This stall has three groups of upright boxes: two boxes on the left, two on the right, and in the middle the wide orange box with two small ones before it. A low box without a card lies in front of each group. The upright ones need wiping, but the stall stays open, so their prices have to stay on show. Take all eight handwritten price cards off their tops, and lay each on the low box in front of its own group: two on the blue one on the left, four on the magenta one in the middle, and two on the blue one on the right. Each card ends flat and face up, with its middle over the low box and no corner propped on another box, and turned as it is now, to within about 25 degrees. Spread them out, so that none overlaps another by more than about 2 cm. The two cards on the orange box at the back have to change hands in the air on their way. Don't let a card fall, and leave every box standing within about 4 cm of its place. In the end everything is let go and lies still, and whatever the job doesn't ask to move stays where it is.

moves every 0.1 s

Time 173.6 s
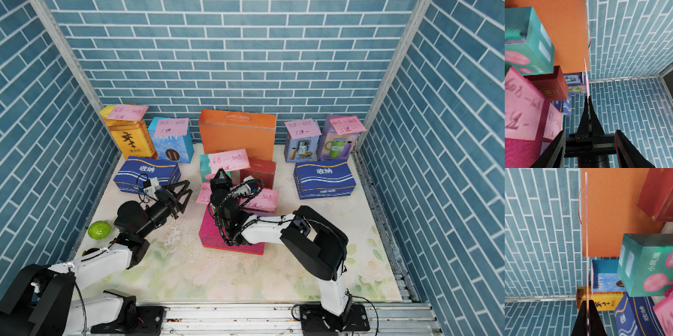C551 R474662380487501599501600499001 L451660365564497577501400495050

L514479537488512500500
L515484530490512499500
L513485525491511498500
L509495514492508499500
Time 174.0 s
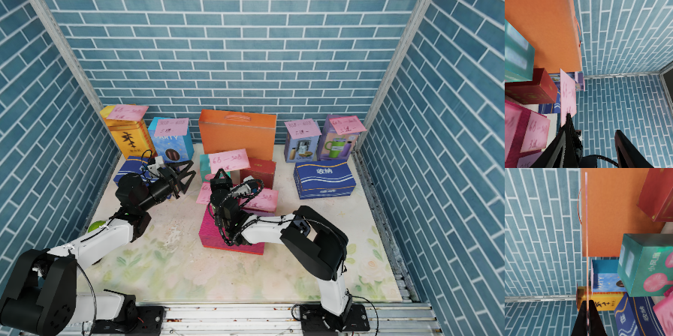C551 R474662380487501599501600499001 L455650375570499571501400497050

L506503507492506499500
L503508503492504499500
L502508504493503499500
L502506505495502499500
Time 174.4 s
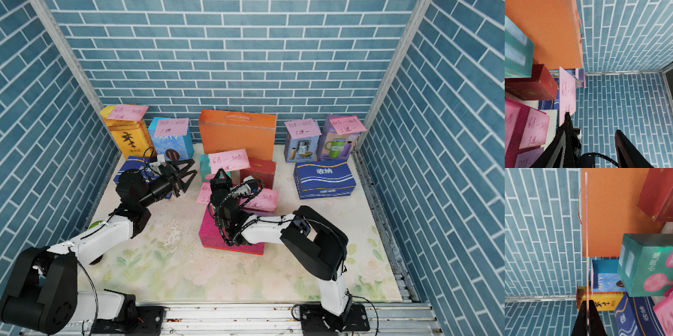C551 R474662380487501599501600499001 L456651375573501569501400500050

L502505505495501499500
L501503504496501499500
L500501502
hold
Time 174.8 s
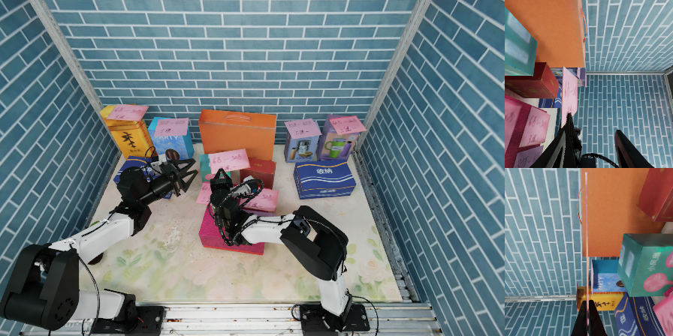C551 R474662380487501599501600499001 L456652376573503568500400504050

hold
hold
hold
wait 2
L505510505
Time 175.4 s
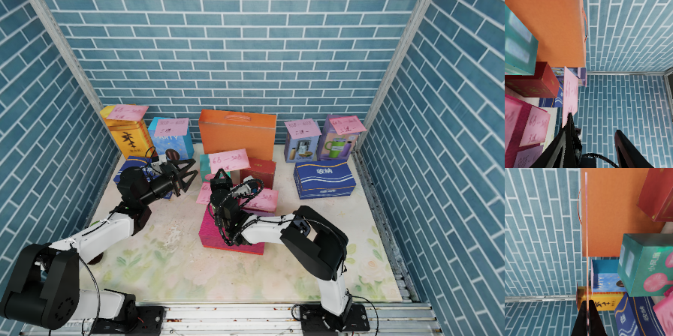C551 R474662380487501599501600499001 L456652376573503568500400505050

L509521509502500500500
L517530516503500499500
L522531519505500499500
L525517519506500499500
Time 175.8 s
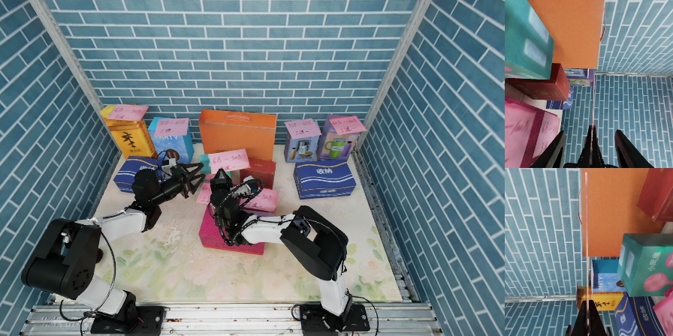C551 R474662380487501599501600499001 L461665382575507566501400509050

L524499520507499498500
L519482520509498498500
L516479518509497498500
L509488510505497499500
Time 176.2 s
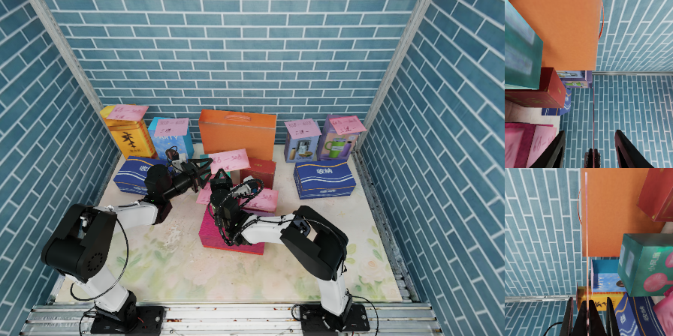C551 R474662380487501599501600499001 L467663387575503566500400504050

L504497505503497499500
hold
hold
hold
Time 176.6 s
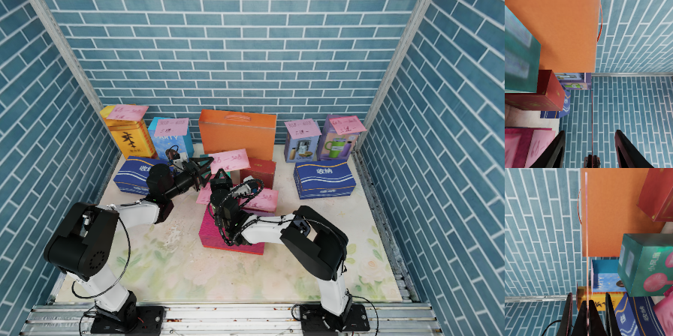C551 R474662380487501599501600499001 L468663389574502567500400503050

L501498500
hold
hold
L500502499
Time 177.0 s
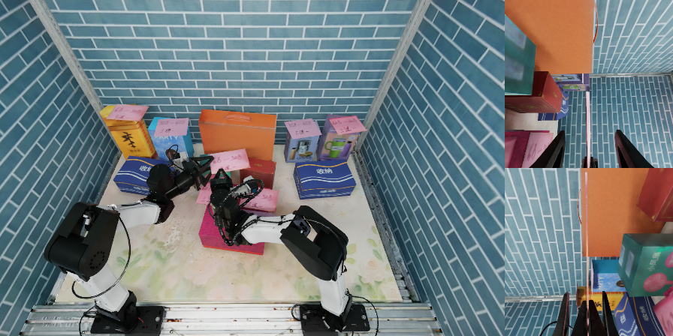C551 R474662380487502599501600499001 L468662389574500568499400501050

L500503499
L500503499
L500504498
L500504498
L500504499499501501460
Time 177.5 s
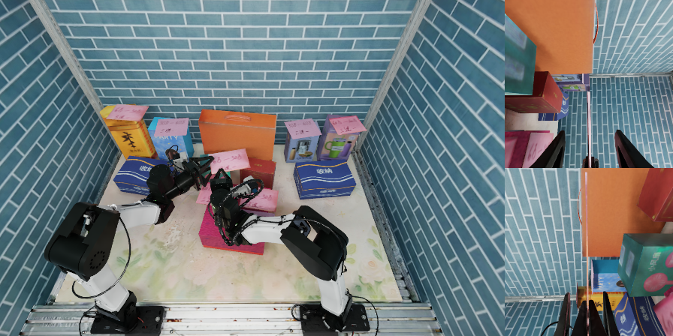C551 R474662380487501599501600499001 L468662389573500568499400501041

L500502499499501501460
L500501500499501500469
L500501500499500500490
hold
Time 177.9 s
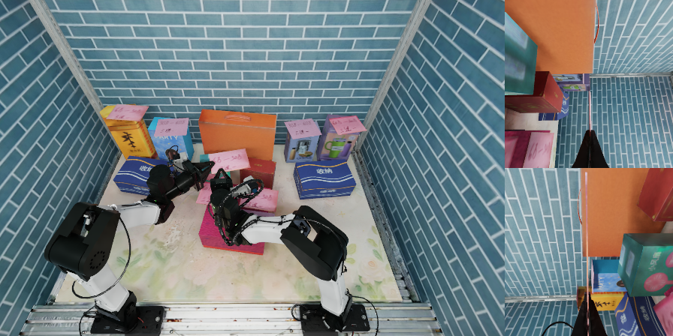C551 R474662380487501599501600499001 L468662389573500568499400501001

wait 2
R500500499500500500519
R500500499500500500519
R501500488500500500526
R502501478500500500514
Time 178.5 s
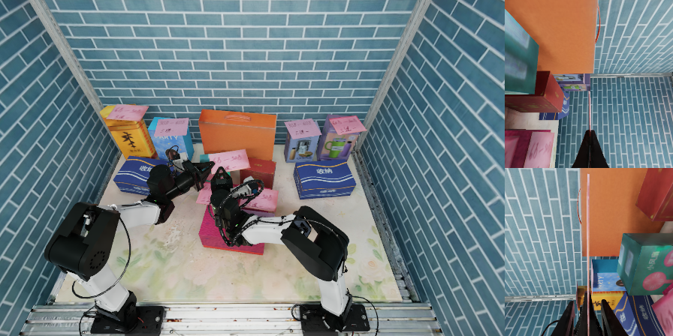C551 R474662380487502599501600498025 L468663389573501568499400502001

R510499469500500500524
R518496466501502501517
R542491488501506502509
R561488510502508503500
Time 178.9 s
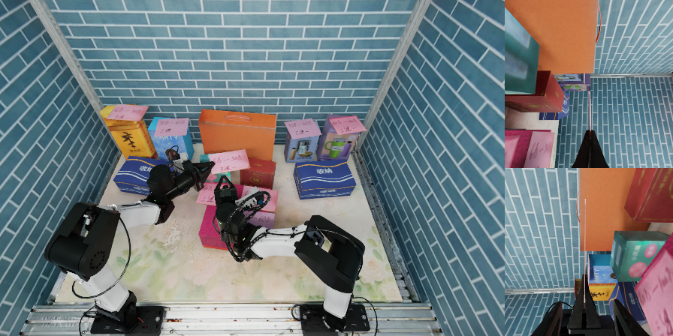C551 R480662369485503599503600497048 L468663389573501568499400502001

R574488527501510503500
R578490534501509502500
R571493532500506501500 L496502489500503501500
R566497529499503500500 L491505477500507502500
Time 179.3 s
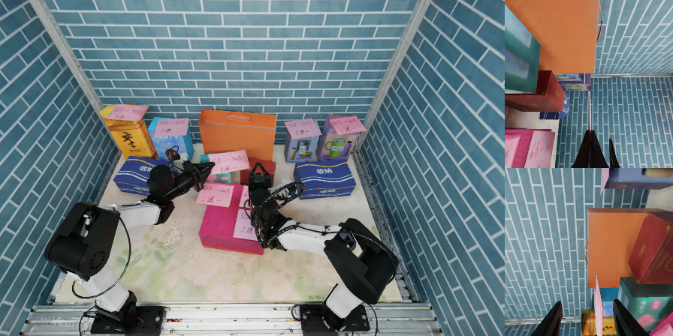C551 R509657379500501600501600499048 L468664387574502567500400504001

R564499529498502500500 L486509458499512503500
R564499529498501500500 L481505446501516503500
R563499530498501500500 L479502435503520504500
R562500530498500500500 L479505428503523504500
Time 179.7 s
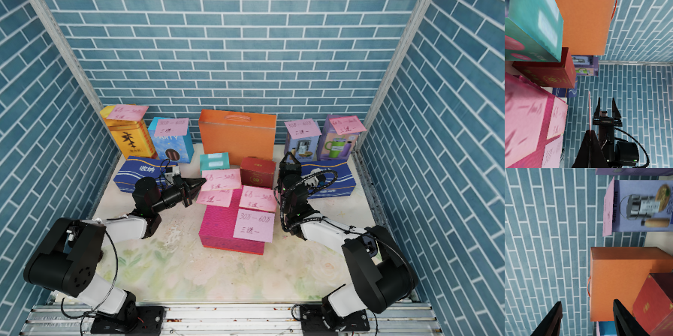C551 R534655389509502600501600498048 L461669372581507558503400508001

R562500530498500500500 L483517430502524505500
R561498530498500501500 L486527434501523505500
R561493532499500501500 L493537453501518504500
R560490535500500502500 L498541467502514502500
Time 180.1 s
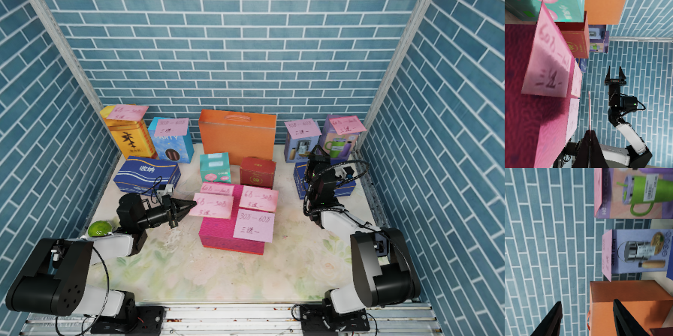C551 R559654397516504599500600496048 L455679355590511543507401511001

R561493538500500501500 L501533482505510501500
R562498538498500501500 L501523491507506500500
R560499536498500501500 L500504496510504500500
R558497534499500501500 L500494498511503500500
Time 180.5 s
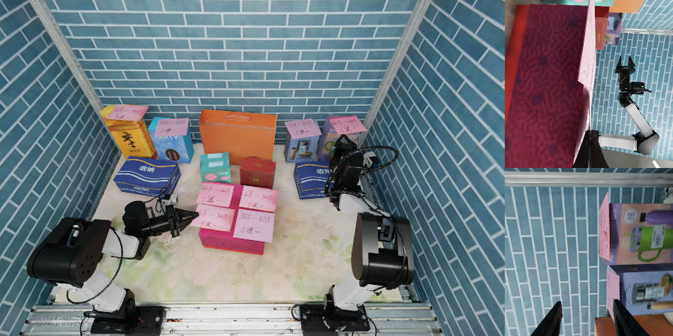C551 R580652406521504598500600495048 L455688352592513538508401513001

R547498529499499501500 L500492497509502500500
R540500526499499501500 L499495497507502500500
R522503518 L499497497505502500500
R510504513 L499498497504502500500
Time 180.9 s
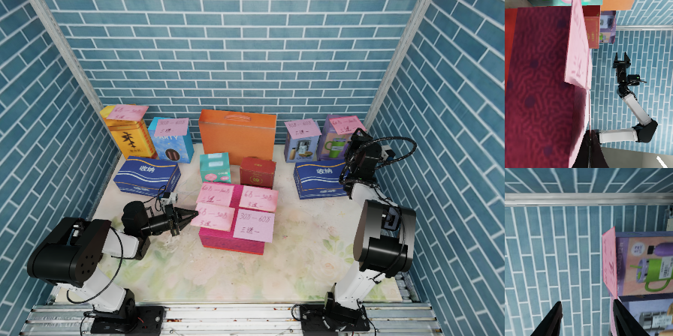C551 R595650412523505597499600495048 L455686352592510538508401507001

R502505508 L499500497
R502503508 L500500498
R503502508
R503502507
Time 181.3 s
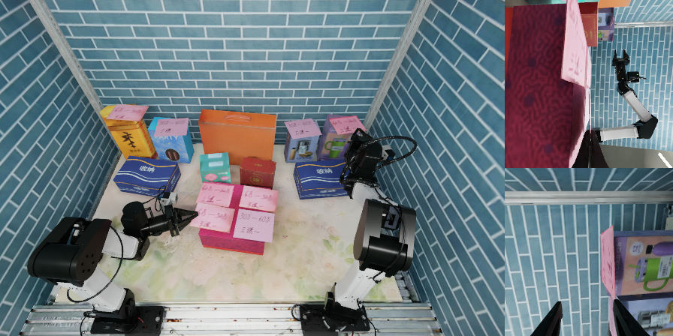C551 R595651413521506597499600494048 L455686352593509537508400505001

R503501506
R501500504
R501497502
R501497501
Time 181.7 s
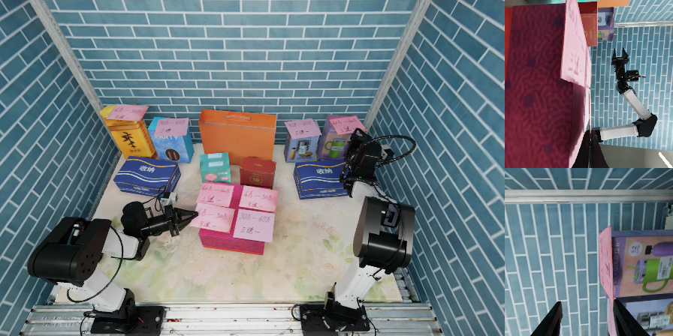C551 R595652414521507598498600493048 L455686352593509537508400505001

R501497500
R501497500
R501498500
hold
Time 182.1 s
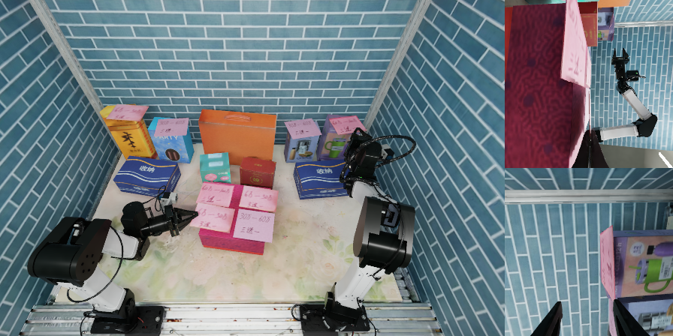C551 R595652415521506598498600494048 L455686352593509537508400505001

hold
hold
hold
hold
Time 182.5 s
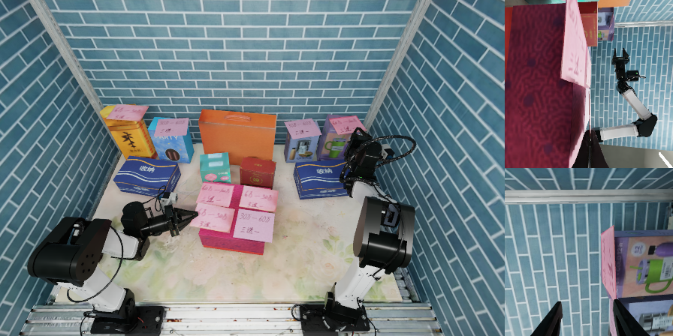C551 R595651415521505598498600495048 L455686352593509537508400505001

L500502500500499500517
L500504500500499500517
L500506500500499500530
L500507500500499500519
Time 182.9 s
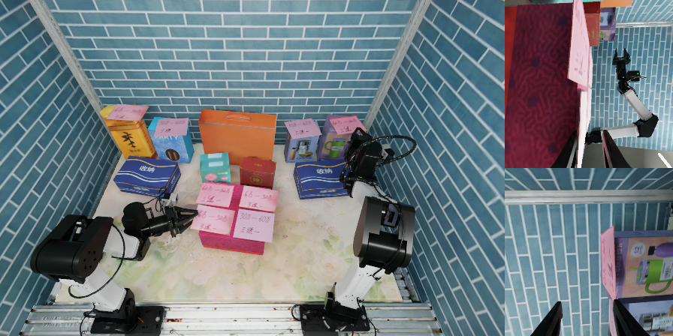C551 R595651415521505598498600495048 L455688352593510536508400506030

L500507500500499500525
L500507500501499500515
L489504496501499500508
L479501492
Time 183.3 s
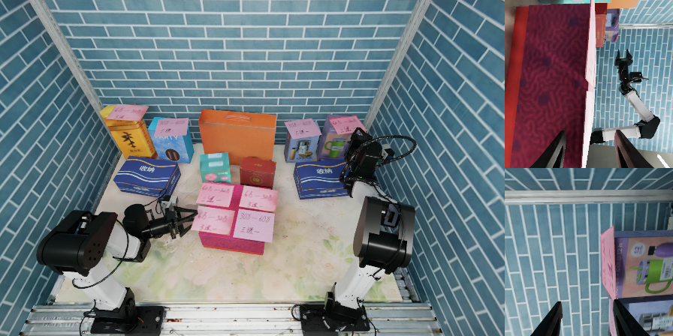C551 R595651415521505598498600495048 L453691351592510538508401508050

L469492487
L468484482503502500500
L480462484503504500500
L493449487500505500500
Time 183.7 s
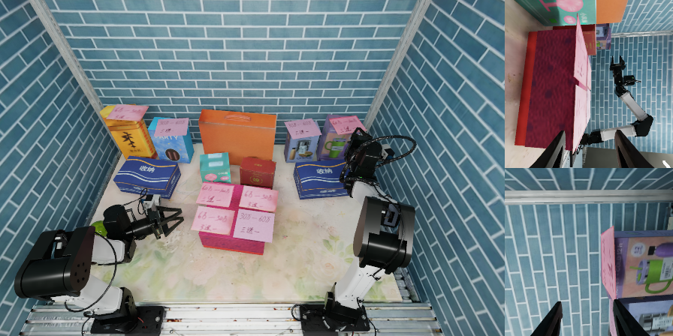C551 R595651415521505598498600495048 L443683350590508542508400502050

L488448510497495499500
L476454532495484498500
L462469551491473496500
L454473563491465496500
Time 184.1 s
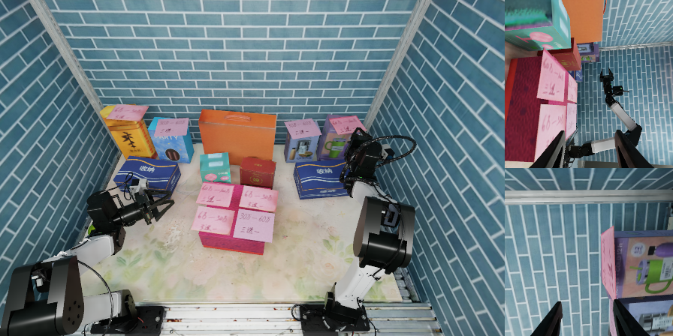C551 R595651415521505598498600495048 L436667359583507555508400501050

L450469569495461496500
L447467572497459496500
L444466573498457496500
L441466574498456496500
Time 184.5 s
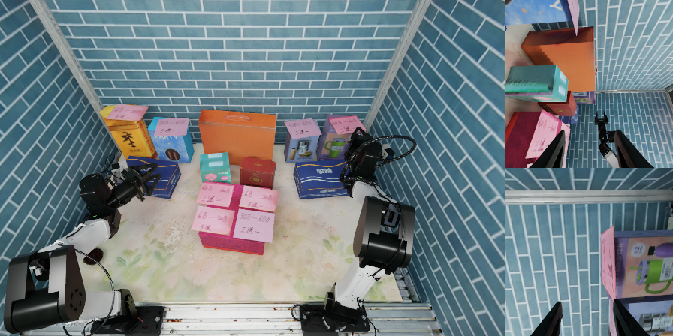C551 R595651415521505598498600495048 L421657381558507581506400504050

L440465573499455496500
L439465571499455496500
L443468566499457496500
L444469562499458496500
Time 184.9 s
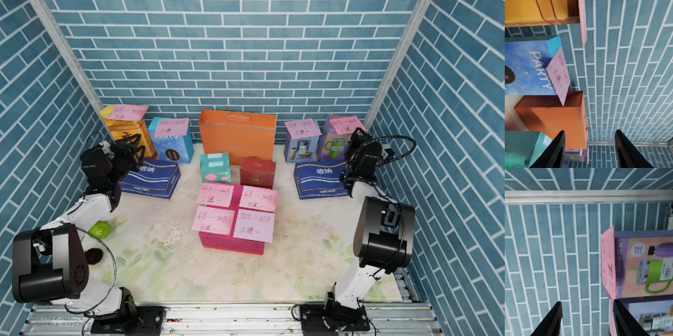C551 R595651415521505598498600495048 L405646404521505598503400504050

L451475551499464497500
L457481540499469497500
L471490522499479497500
L483496509499487498500
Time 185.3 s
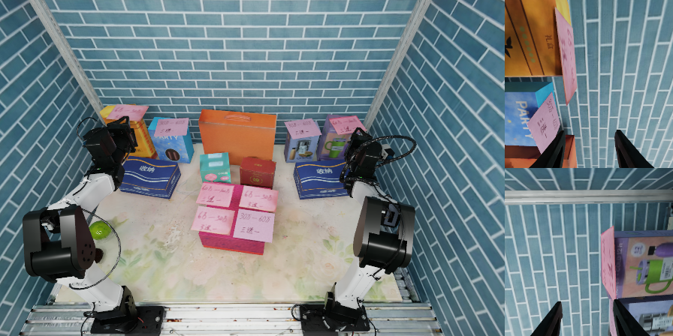C551 R595651415521505598498600495048 L394641416495505600501400505050

L493498502499493498500
L498495501500496498500
L500495501500497498500
L502494501
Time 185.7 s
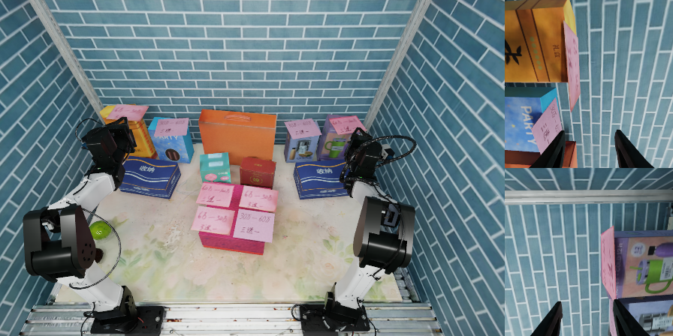C551 R595651415521505598498600495048 L392642417490507599500400507050

L502493501
L501495501
L499497500
hold
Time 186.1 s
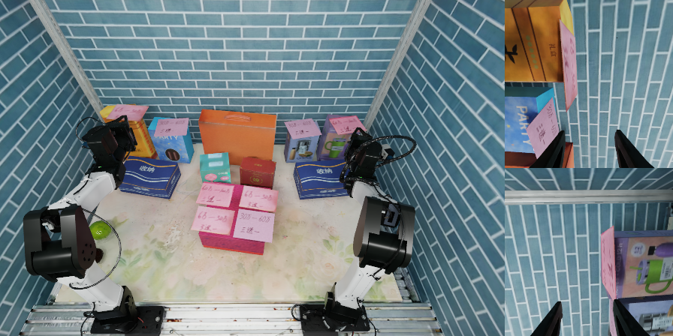C551 R595651415521505598498600495048 L392641417489506599499400506050

hold
hold
R502515508501500500500 L500513509501501501500
R504530516502499500500 L499528519
R507531530 L497529534502501501500
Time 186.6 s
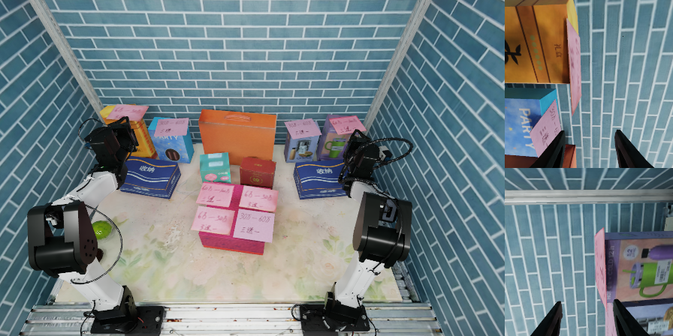C551 R595656416521506598498600495048 L392643419489506599499400506050

R508520539503499499500 L496523543502501501500
R507493538506499499500 L497500540505501502500
R505477533508499498500 L498484532507501502500
R501479518506499499500 L500482518506501502500
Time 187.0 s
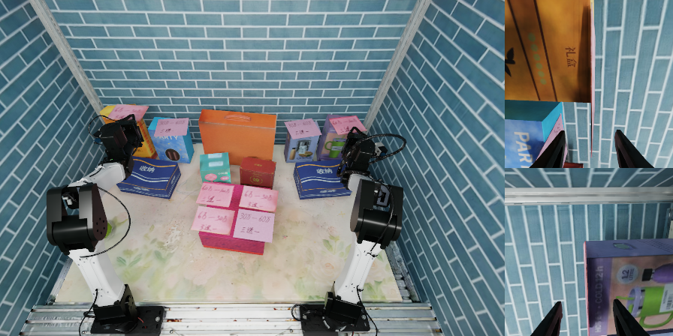C551 R599661429521504598499600496048 L390650433489506599499400506050

R498490509 L501490508504501502500
R497501502 L502500502
R497503502 L502504501
R497502502 L502504502
R497502502 L502504502
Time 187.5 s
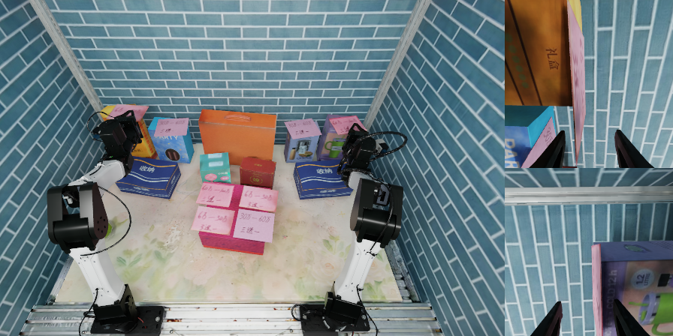C551 R599660430521503598499600498048 L390648434489504599499400504050

R497502501 L502504501
R498501501 L501502501
hold
hold
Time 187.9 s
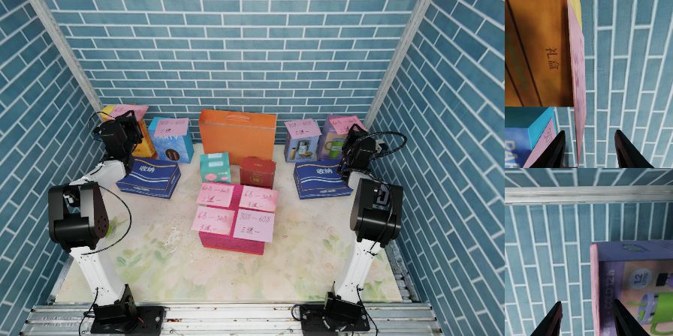C551 R599660430521503598499600497048 L390648434489503599500400503050

L501502500
L501503499
L501503500
L500504499
L500503499
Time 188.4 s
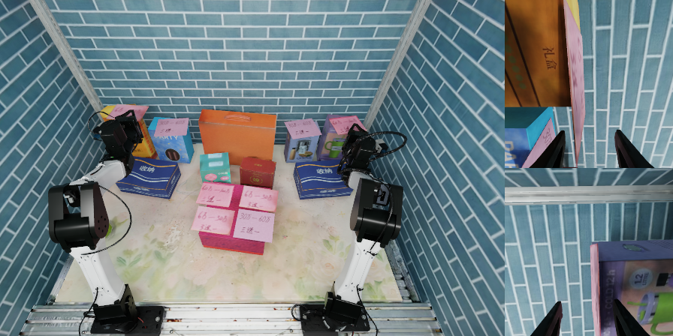C551 R599660430521503598499600497048 L390648434489503599500400503050

L500503499
L500502500
hold
hold
hold
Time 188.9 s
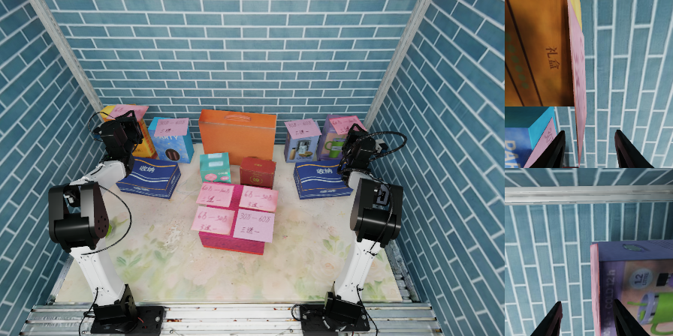C551 R599660430521503598499600497048 L390648434489503599500400503050

R500500500500500500460 L500501500499501499460
R500500500500500500460 L500501500499501499460
R500500500500500500471 L500501500499500499469
R500500500500500500491 L499501500499500499490
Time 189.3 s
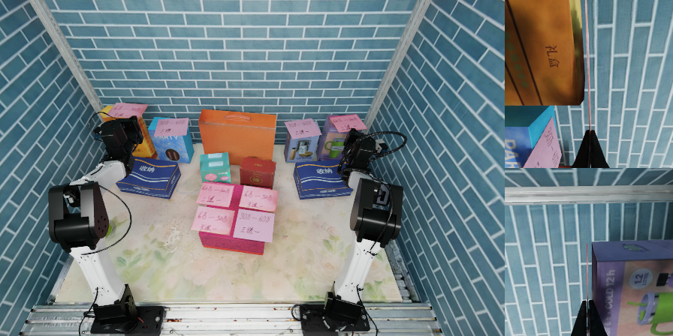C551 R599660430521503598499600497001 L390648434490503599500400503001

hold
hold
hold
R500485500 L500484500
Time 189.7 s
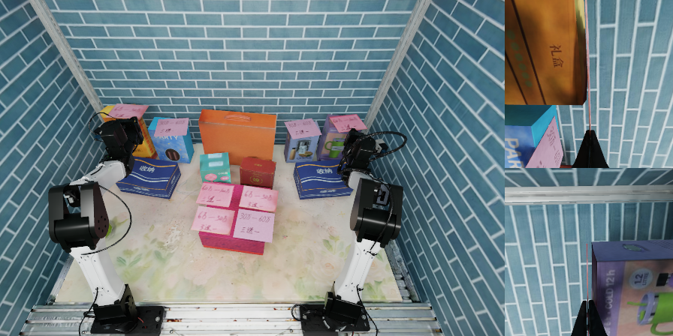C551 R599660430521503598499600497001 L390649434490505599500400505001

R500471500 L500469500
R499462480 L499458482
R498457458500501499500 L498453462
R496463431 L498461435501501500500
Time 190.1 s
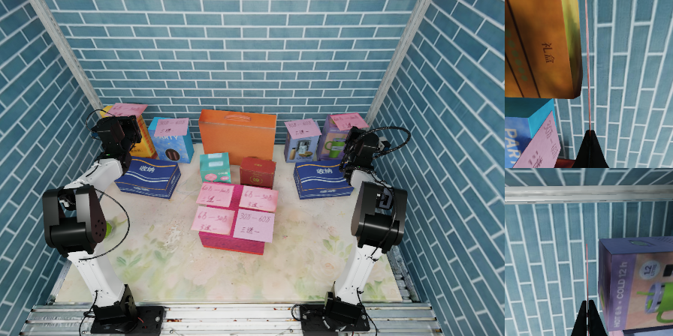C551 R598654425520506598498600495001 L391645429491509599499400509001

R498472416501502499500 L496465418
R499493412499502500500 L492480412502501500500
R497509415498502500500 L491495415
R494534433498502500500 L492523433500502500500
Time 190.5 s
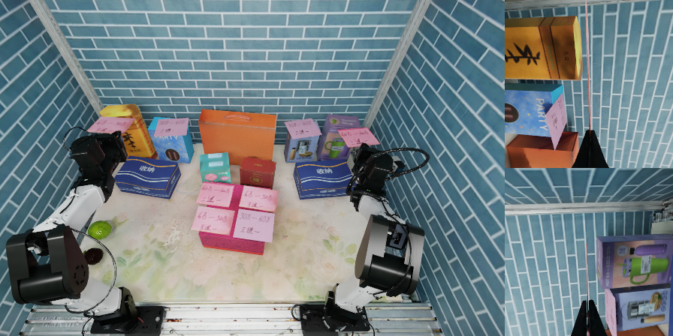C551 R598653398523509597496600492001 L388643402490510599498401510001

R491552448498502499500 L492543448500503500500
R491567471498503499500 L493557472501504501500
R492571485499504499500 L493562486502504502500
R496560495502504497500 L493557497505505503500
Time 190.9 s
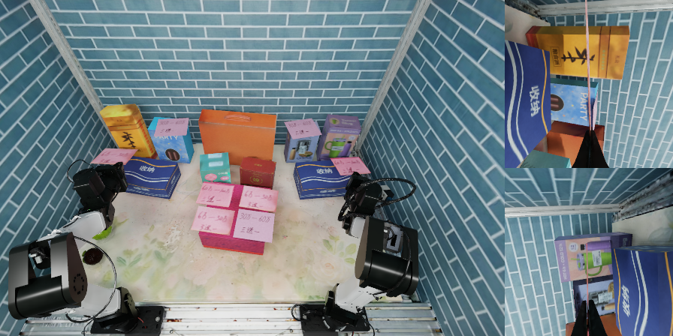C551 R595680388524520595493598481001 L385669391493520598495402520001

R497549497504504497500 L492556501507504504500
R500524497508504496500 L492545501508503505500
R502509497510504495500 L494533502510503506500
R501498496508503496500 L496512503513502506500
